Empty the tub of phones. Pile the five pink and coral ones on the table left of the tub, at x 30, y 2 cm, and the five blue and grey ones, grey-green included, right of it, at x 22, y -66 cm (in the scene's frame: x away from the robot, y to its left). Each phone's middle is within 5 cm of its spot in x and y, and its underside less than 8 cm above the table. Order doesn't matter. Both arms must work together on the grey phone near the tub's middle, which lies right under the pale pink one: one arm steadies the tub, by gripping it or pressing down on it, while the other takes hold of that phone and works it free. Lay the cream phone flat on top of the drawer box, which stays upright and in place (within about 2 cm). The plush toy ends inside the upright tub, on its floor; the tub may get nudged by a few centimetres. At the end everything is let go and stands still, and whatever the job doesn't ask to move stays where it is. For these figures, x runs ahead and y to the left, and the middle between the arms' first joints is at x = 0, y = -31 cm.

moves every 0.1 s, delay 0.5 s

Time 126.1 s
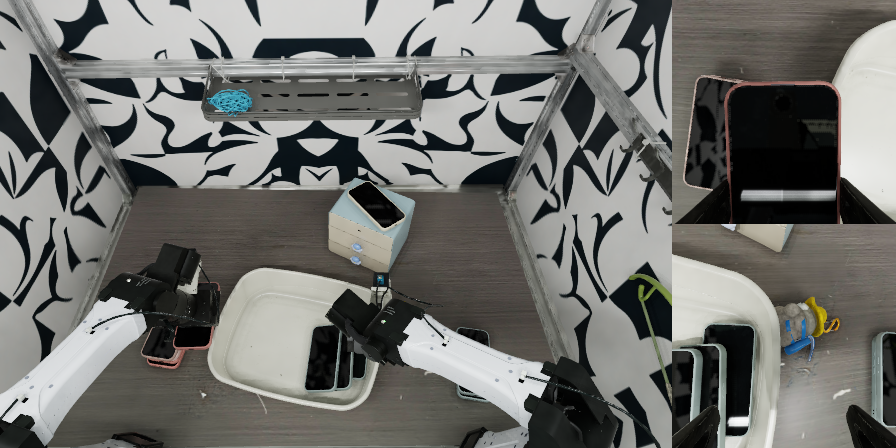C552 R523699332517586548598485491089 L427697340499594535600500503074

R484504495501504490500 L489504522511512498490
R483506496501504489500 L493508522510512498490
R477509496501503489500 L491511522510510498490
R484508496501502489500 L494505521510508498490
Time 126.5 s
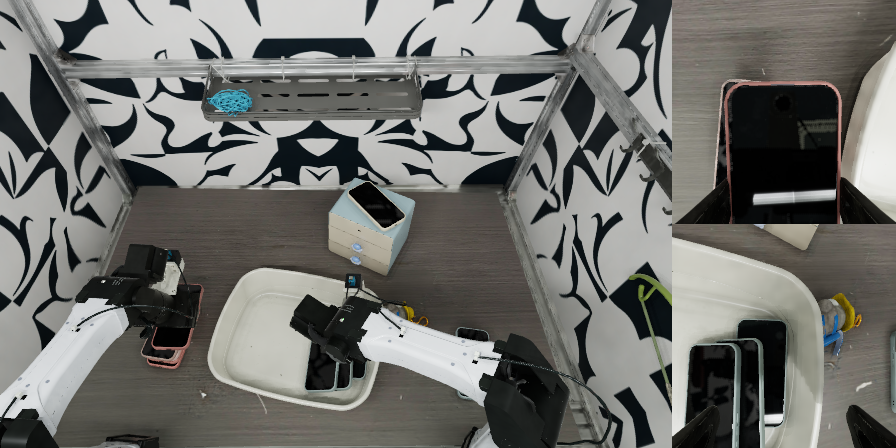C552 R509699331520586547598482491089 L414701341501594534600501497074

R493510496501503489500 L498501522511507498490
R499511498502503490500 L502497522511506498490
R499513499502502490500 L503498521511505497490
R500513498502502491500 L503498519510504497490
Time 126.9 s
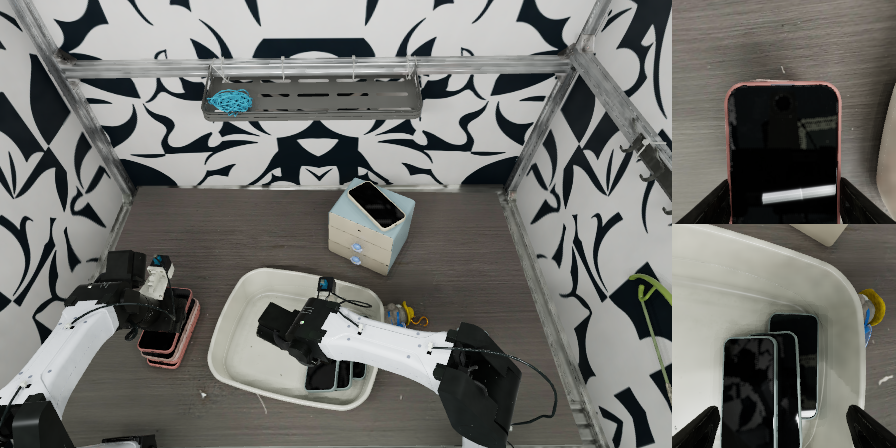C552 R497702330523586546597479490089 L408707342502595533599501490074

R503507499502501492500 L503494518510503497490
R506504500503501493500 L504494516509502497490
R508503501503501493500 L505494514508502496490
R507505501503501493500 L505496512507502496490
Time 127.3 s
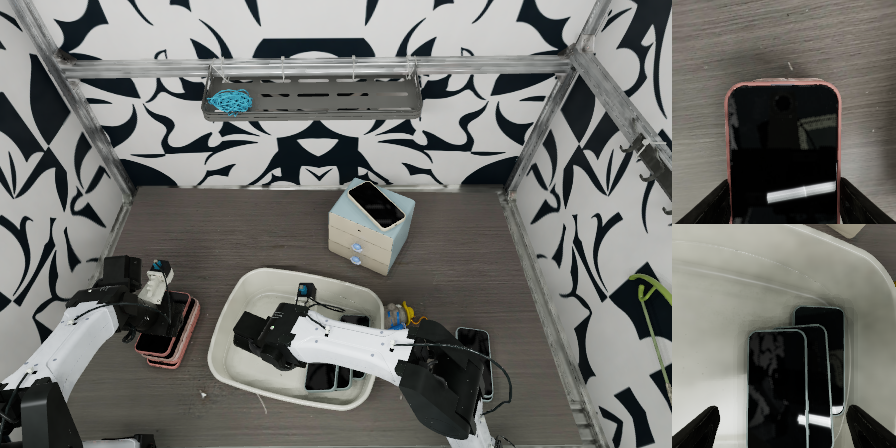C552 R492706329526585545597476490089 L406712343503594533599502486074

R507507501503501493500 L506497511506502496490
R507508500503501493500 L506497511506502496490
R508508500503501493500 L506497510505502496490
R509507500503501493500 L506498510505502496490
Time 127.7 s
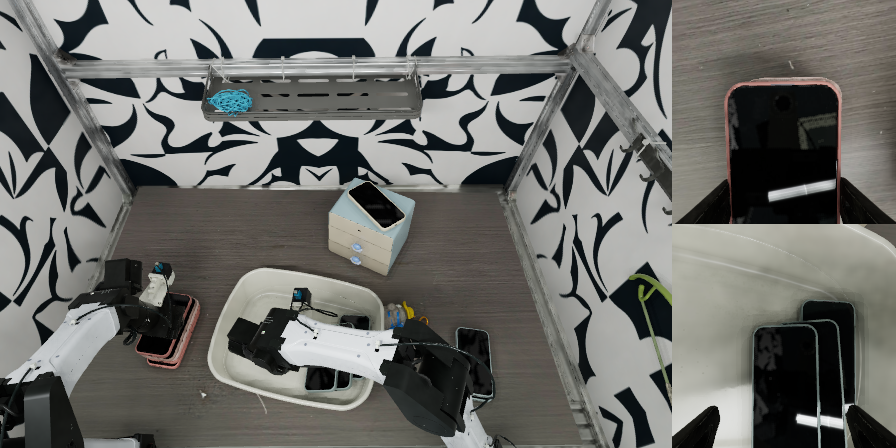C552 R490709329527585545596475490089 L405714343503594533599503485074

R510506500502501493500 L506497510505502496490
R511506500502501492500 L505497510505502496490
R512506499502501492500 L505497510505501496490
R512506499502501492500 L505497510505501496490
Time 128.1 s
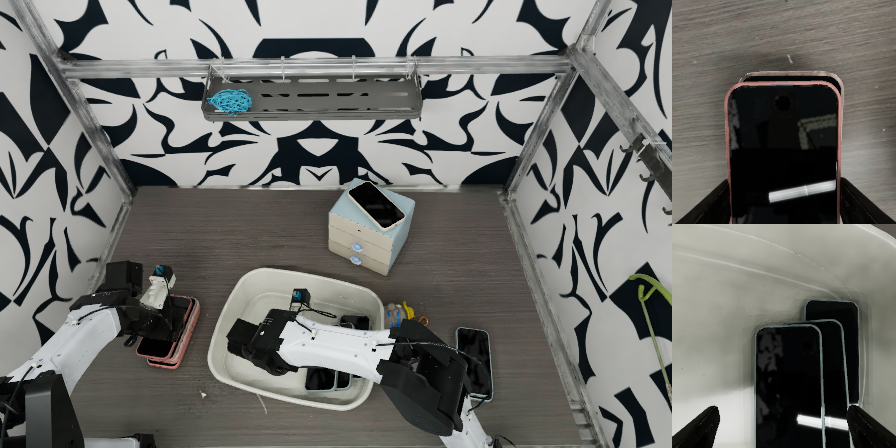C552 R490710329527585545596475489089 L405715342503595532599502485074

R512505499502501492500 L505497510505501497490
R512505499502501492500 L505497510505501497490
R513505499502501492500 L505497510505501497490
R513505499502501492500 L505497510505501497490
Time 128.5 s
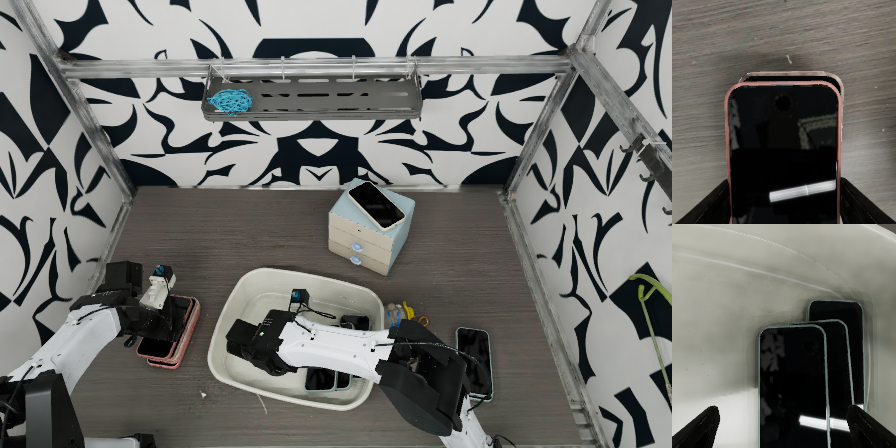C552 R489710329526585545596476489089 L406715342504595532599501485074

R513504499502501491500 L505497510505501497490
R512504499502501492500 L505497509505501497490
R512504499502501492500 L504496508504501497490
R512503499502501492500 L504496506503501498490
R512503499502501492500 L503495505503501498490
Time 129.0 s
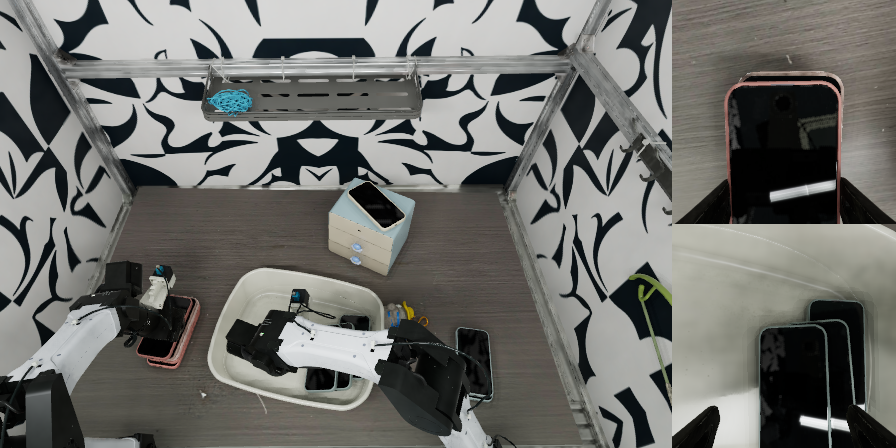C552 R489711329526585545596476489089 L406715342504594533599501485074

R512503499502501492500 L502495504503501499490
R512503499502501492500 L502495504
R512504499502501492500 L502495504
R512503499501500492500 L502495504
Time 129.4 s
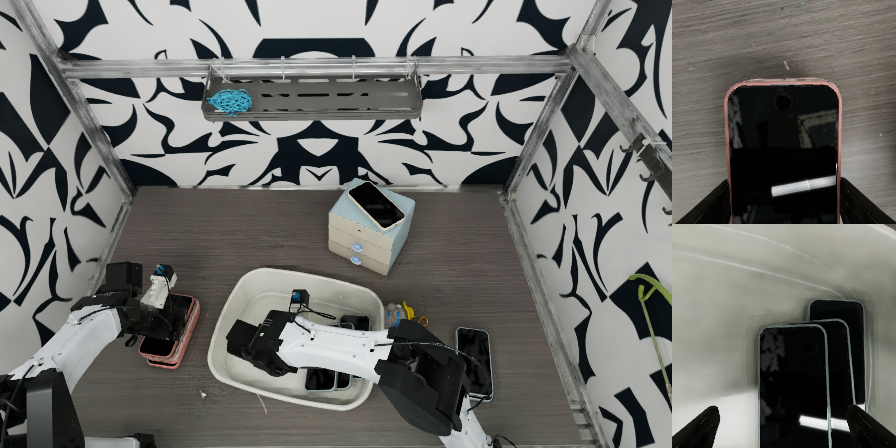C552 R489711329526585545596476489089 L406715343505594534599500484074

R510502499501500493500 L502495504
R509501499501500495500 L501495504
R508501498500500495500 L501495503
R507501498500500495500 L500495503
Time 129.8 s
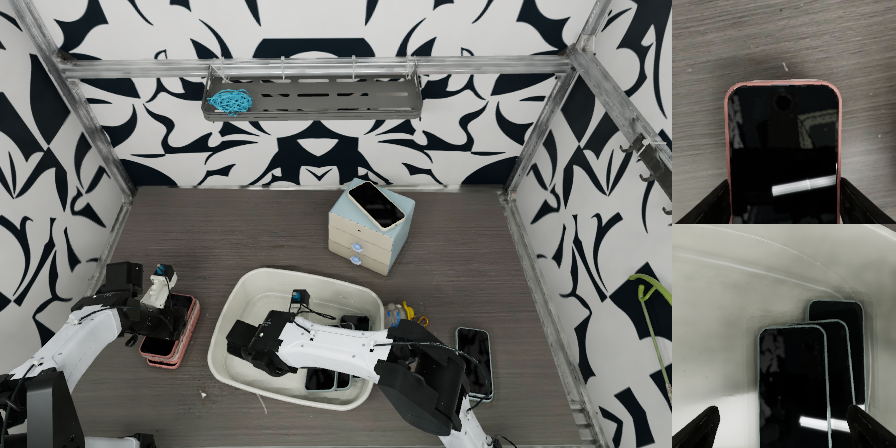C552 R490711329528584546596475488089 L406716343506594535599500484074

R507501498500500496500 L500496502
R506501498500500496500 L500496502
R506501499500500496500 L500496502
R506501499500500496500 L500496502
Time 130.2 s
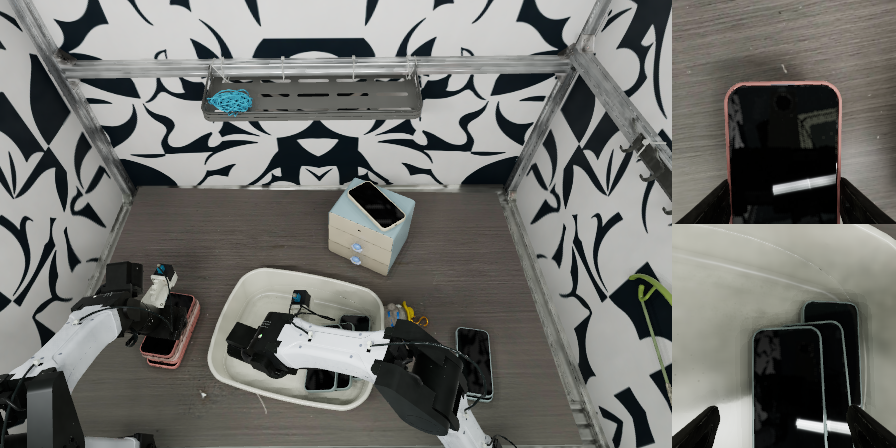C552 R490711330529583547596473488089 L407715344506593535599499484074

R506504498500500495500 L500496502
R507508498499500494500 L500496502
R507512498499500493500 L500496502
R507513498498500493500 L500496502
R507512498499500493500 L500496502
R506511498499500493500 L500497502
R507511498499500493500 L500498501
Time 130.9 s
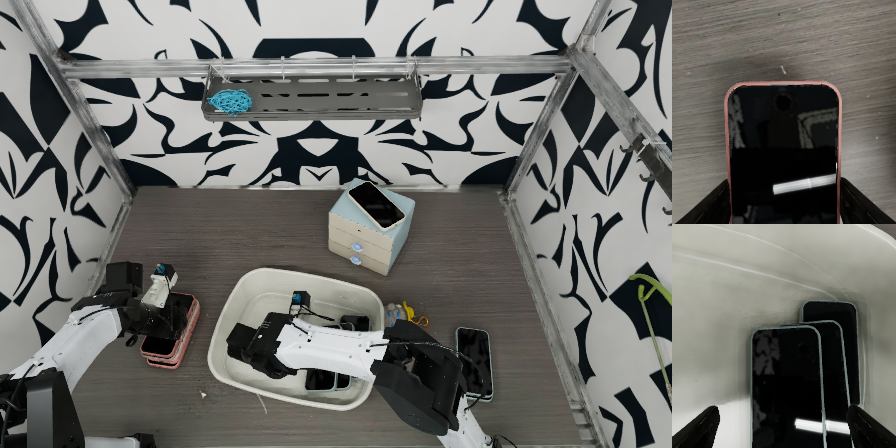C552 R491712329530583546595472488089 L407715344507593536599499483074

R507512498499500493500 L500498501
R506507499499500494500 L499498501
R506506499499500494500
R506506499499500495500
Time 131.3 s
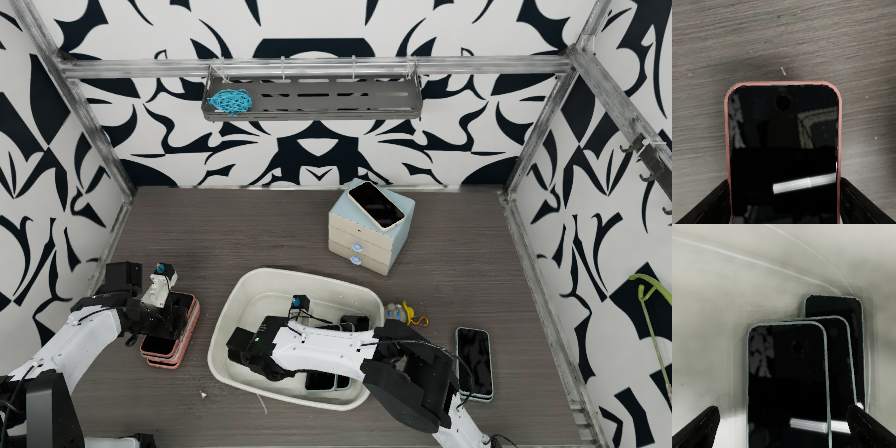C552 R491716329534583545594467489089 L407715344507593536599499483074

R506505499499500495500
R506506499499500495500
R506507499499500494500
R506507499499500494500
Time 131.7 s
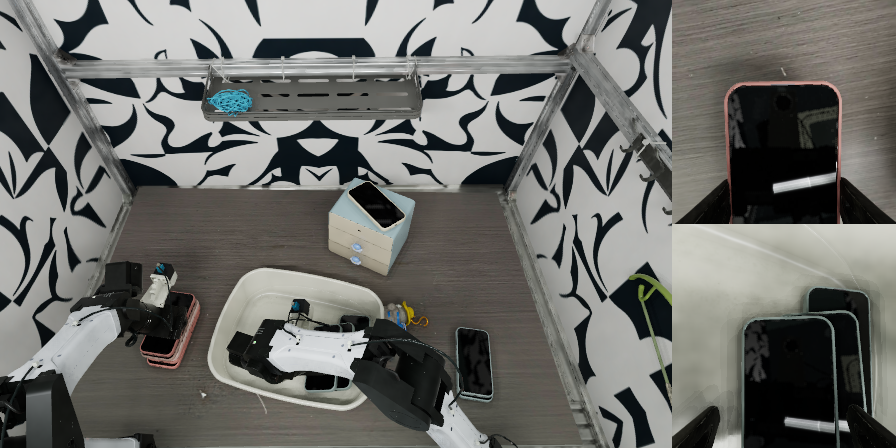C552 R492720329537582544593464489089 L407715344507593536599500483074

R506505499499500495500
R505503499499500496500
R505503499499500496500
R505503499499500496500
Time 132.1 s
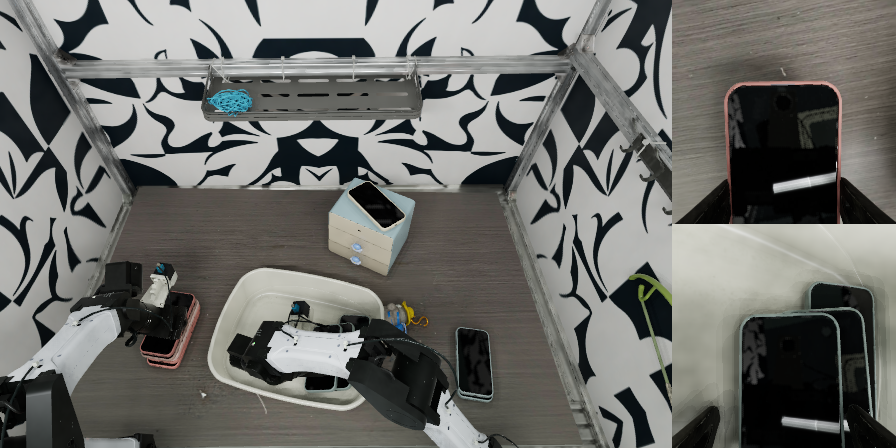C552 R493722328539581543592461490089 L407715344507593536599500483074

R505503499499500496500
R505503499499500496500
R505503499499500496500
R505503498499500497500
R505503498
R505504498
R505504498
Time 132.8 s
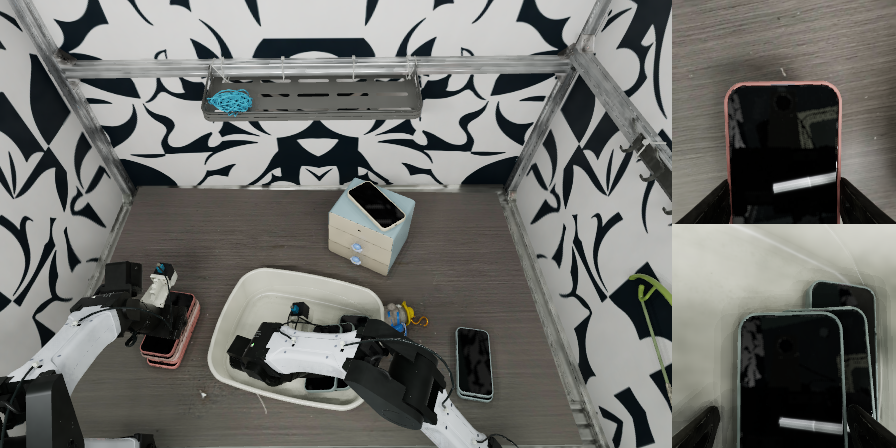C552 R493722328540581543591460490089 L407715344507593536599500483074

R505503498
R505504498
R505504498
R505504498
R505504498
R505504498
R505504498
R505504498
R505504498
R505504498
R505503498498500498460 L500500500499500499517
R504503497498500498460 L500500500499500499517
R500501498499500500460 L500501500500500500516
R500501498498500500460 L501505496
R500501498498500500460 L501507494
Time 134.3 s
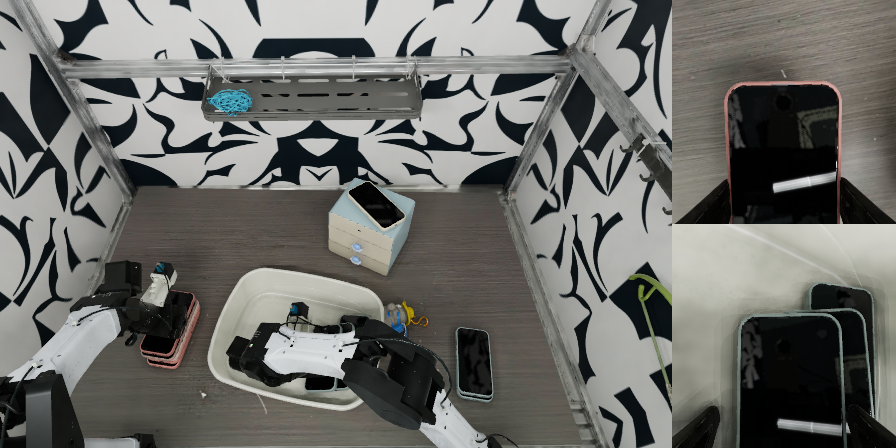C552 R493722329541580544591459490089 L407714344507593537599500483074

R500501498 L501508494497500500500
R498495499499500502490 L501503495499500500500
R496489500500500504490 L501497496501500501500
R497475502501500508490 L497480494505500501500
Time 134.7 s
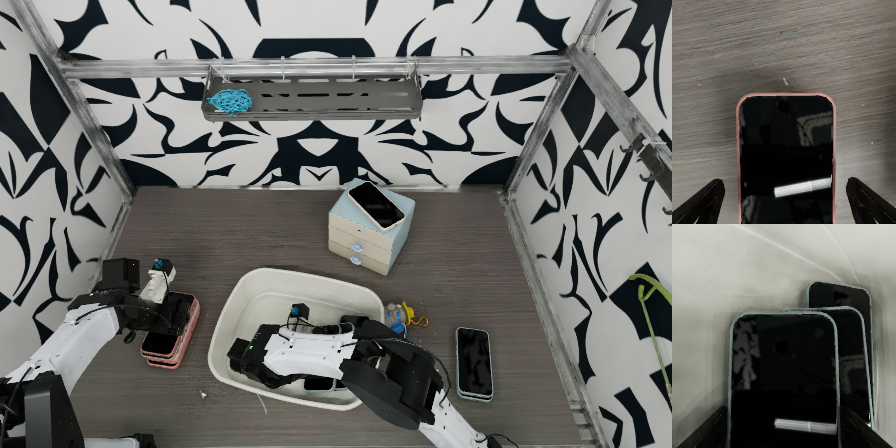C552 R494723328542579544590458490074 L407712346507592539599500483090

R498460504503500511490 L493467492507500501500
R513446504503500514490 L485460486504500501500
R527434505504500515490 L481459482
R534435506505500514490 L486477480494501499500
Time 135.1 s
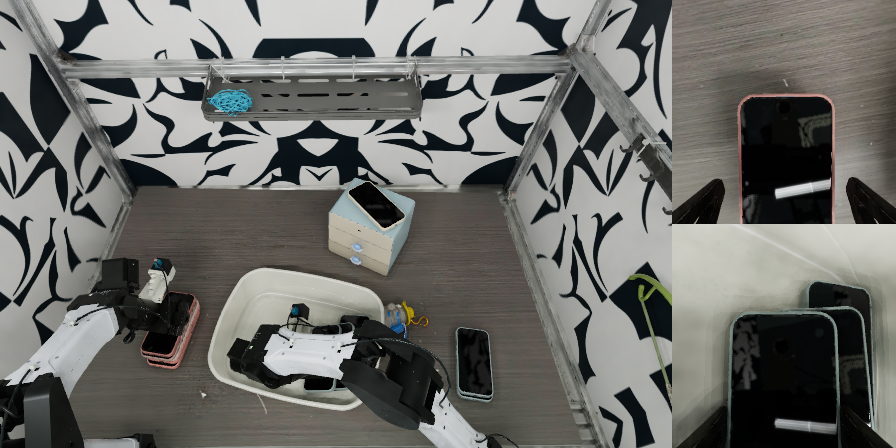C552 R494723328542579544590457490074 L406711346507591540599500483090

R532442507505500513490 L494493480491502499500
R530452505504499510490 L501505480490503498500
R519466504503498508490 L503509484491502498500
R522469504504498508490 L502508489494502498500
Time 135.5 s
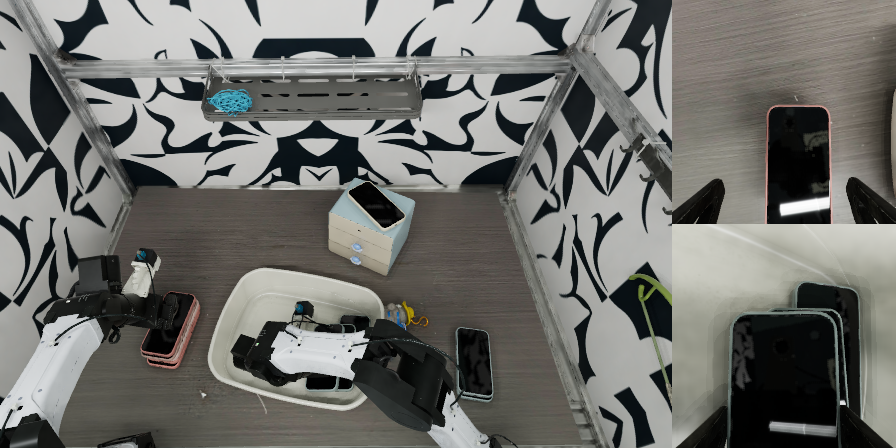C552 R499716327538582543592463489074 L401695346504585553599505486090

R527470504504498509490 L502508492495501498500
R535468504505498510490 L502508494496501499500
R521469507506498510490 L502508495496501499500
R520473507507498511490 L502508495496501499500
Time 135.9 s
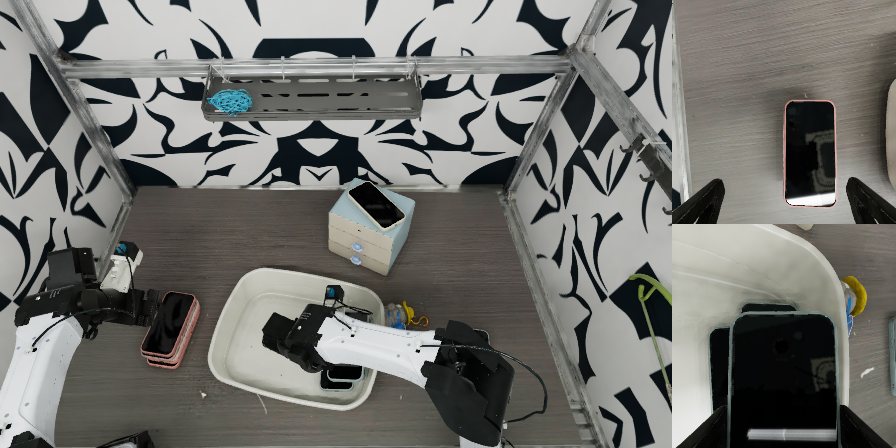C552 R510704328533584543594470486074 L399690343504587550599504485090

R523480507506498510490 L502508496496500499500
R534482505506498510490 L502508496497500499500
R523479508507498510490 L502508496497500499500
R520479510508497511490 L502508496497500499500
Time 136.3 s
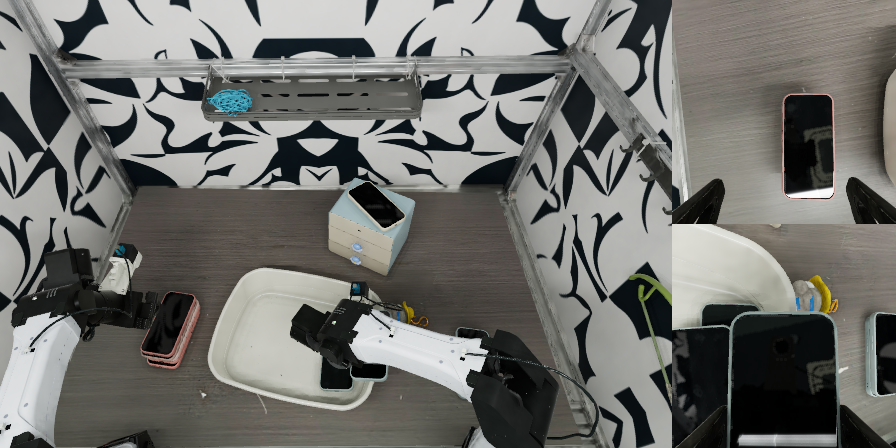C552 R521700327532585542595471486074 L399690342505587549599503484090

R521482511509496511490 L502508496497500499500
R529485511509497512490 L502508496496500499500
R533482512510497512490 L502509496496500499500
R530482514511496512490 L502509496496500499500
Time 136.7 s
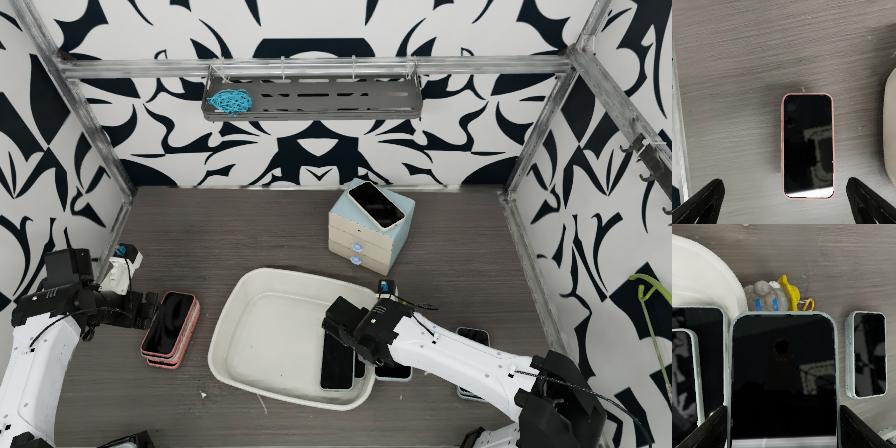C552 R532699326530586540595474485074 L399690342505587549599503484090

R529483516512495512490 L502509496496500499500
R529488516512494511490 L502509496496500499500
R528491518513493510490 L502509496496500499500
R527493520514492509490 L502508496497500499500
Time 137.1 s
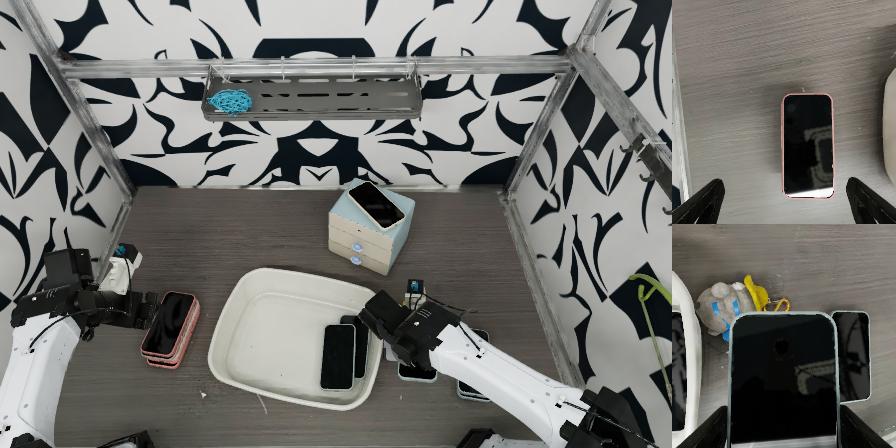C552 R546698326526588540596480482074 L399690342505587549599503484090

R512489522515490507490 L501508497497500499500
R510492525517490506490 L501508497
R511496527518490506490 L501508497
R522502527518493506490 L501508497
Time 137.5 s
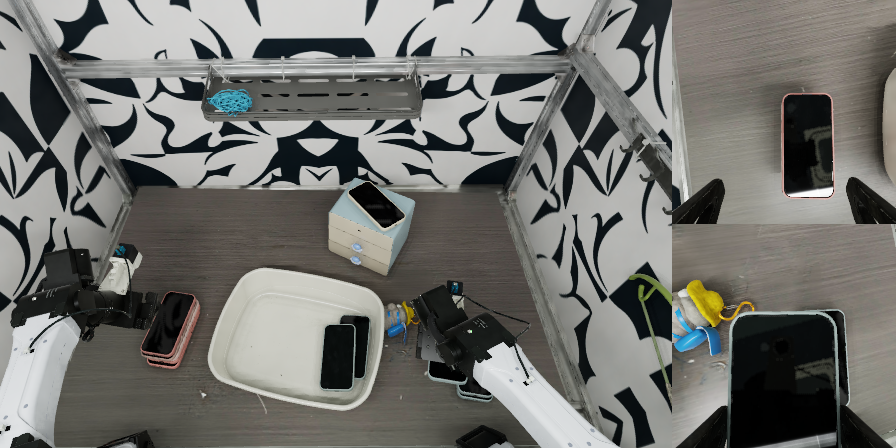C552 R561700325521590538597487478074 L399690342505587549599503484090

R515493528518493504490 L501508497
R510492531520491503490 L501507498
R508492533521491502490 L501508497
R511495530519493501490 L501507497
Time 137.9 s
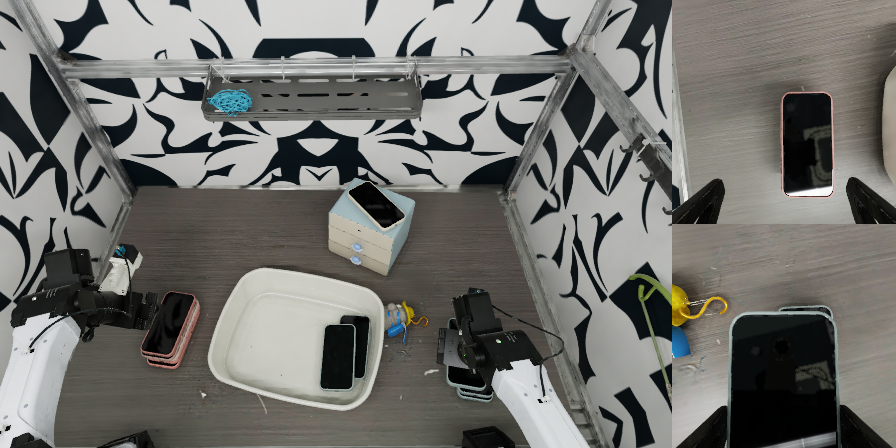C552 R569707324515592537597493479074 L399690342505587548599503484090

R509495529518494500490 L501506498
R505490532519493499490 L501506498
R504486533519494498490 L501506498
R503484530517495498490 L501506498
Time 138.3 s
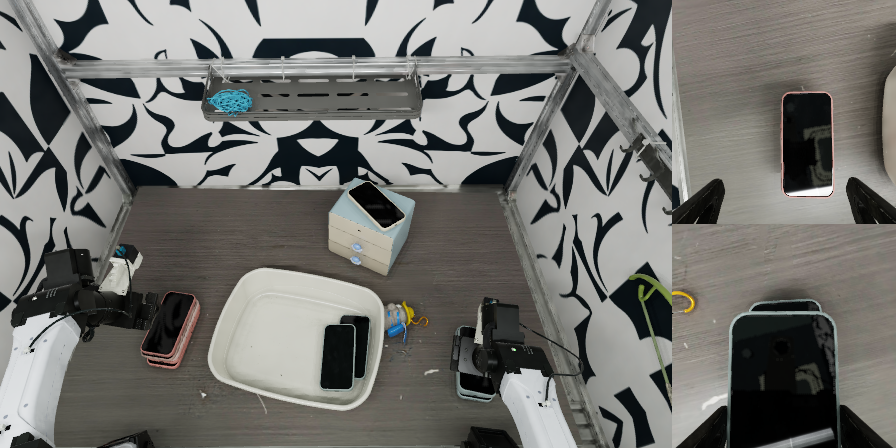C552 R575714323510592538598498479074 L399690342505588548599503484090

R502486525515496498490 L501506498
R501487521513496499490 L501505498
R500489519512496499490 L501504498
R499491516511497500490 L501502498
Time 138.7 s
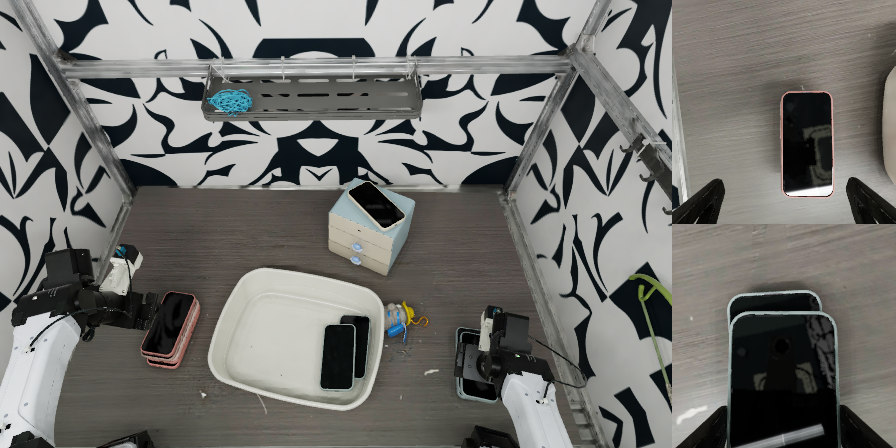C552 R577720323508592539598500480074 L399690341505588548599503484090

R499493515510497500490 L501502499
R499492514509497500490 L501502499
R499490515509497500490 L500502499
R499490515509497500490
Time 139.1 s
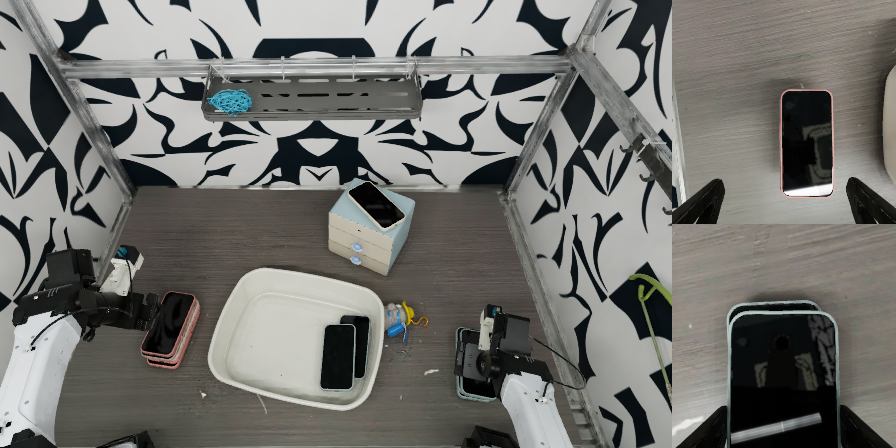C552 R578721324508591541598500481074 L399691341506588547599502484090

R499490515509497500490
R499490515509497500490
R499490515509497500490
R499490515509497500490
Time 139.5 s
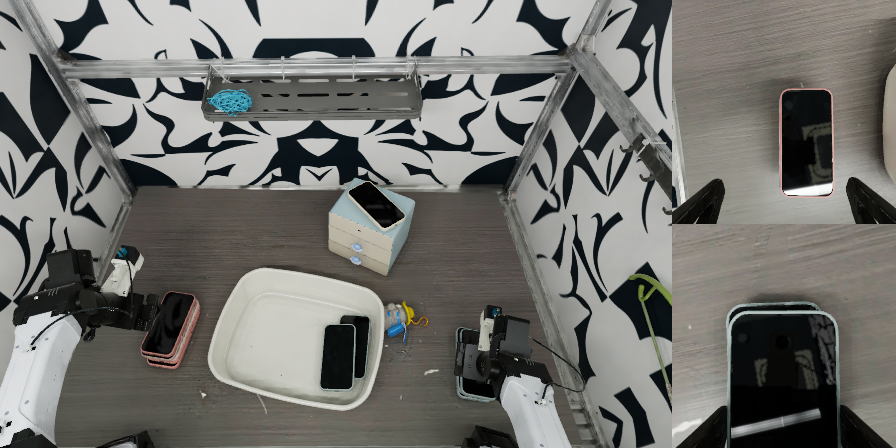C552 R578721324508590542598500481074 L399692341506588546599502484090

R499490515509497500490
R499490515509497500490
R499490515509497500490
R499490515509497500517
R499490515509497500517
R499490515509497500516
R500486517511497499500
R501484518512498498500
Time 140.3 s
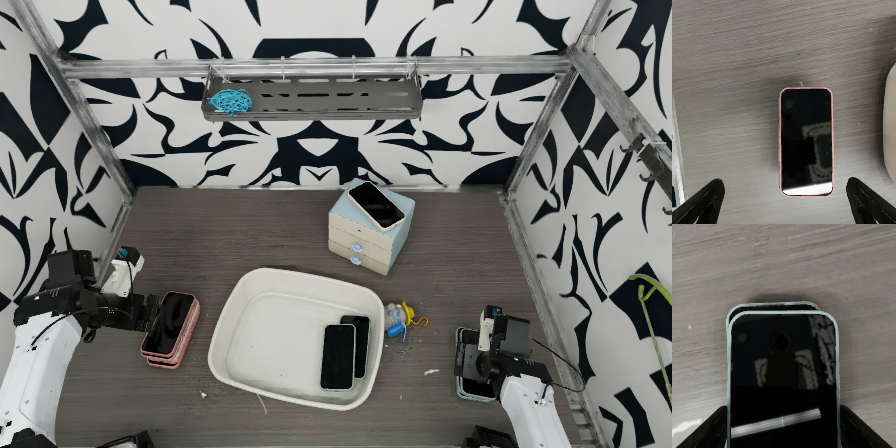C552 R578721324508590542598500481074 L399692341506589546599502484090

R502487514509499499500
R502487511508499499500
R502484511509499498500
R499472514514499496500
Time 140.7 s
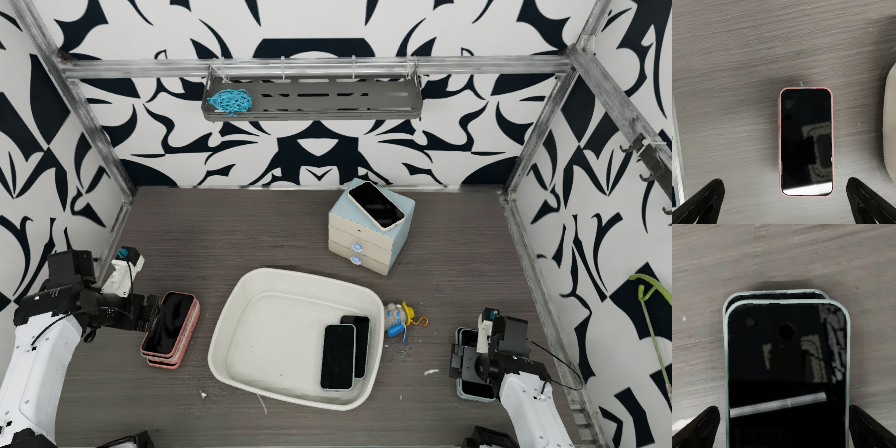C552 R577723324506591541598501482089 L399692341506589546599502484090

R496463515517499496500
R481455513513499496500
R466452509507500498500
R459457506502501499500
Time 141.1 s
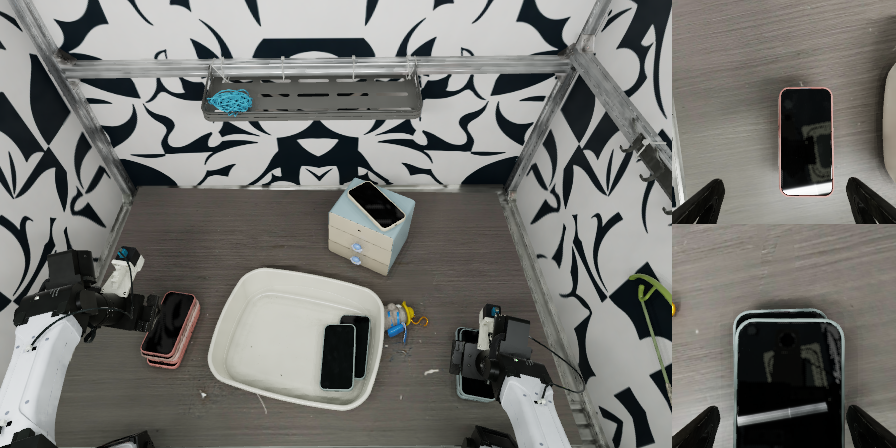C552 R577721326506589545599502483089 L399692341506589546599502484090

R464466503500506500500
R469478498497509500500
R484485498498510499500
R482485501500510499500
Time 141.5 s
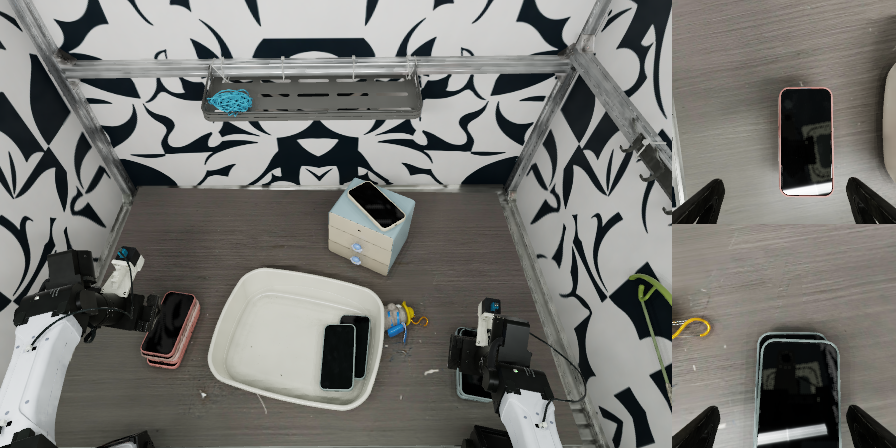C552 R570710330505582557600500491089 L399692341506589546599502483090

R477486502501509500500
R464484504502506500500
R475484506504507501500
R476486506504508501500
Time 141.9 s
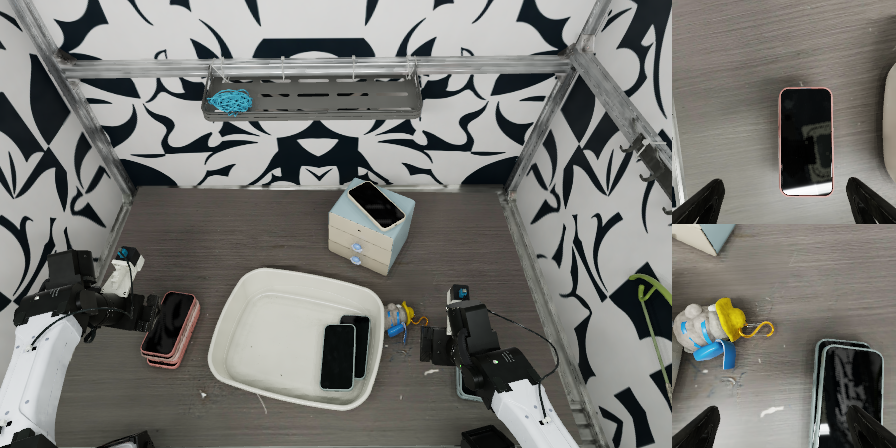C552 R557703330503584555600500495089 L399692341506589546599502483090

R474486506503508501500
R462485507503506501500
R472486507504506502500
R473487506504506502500
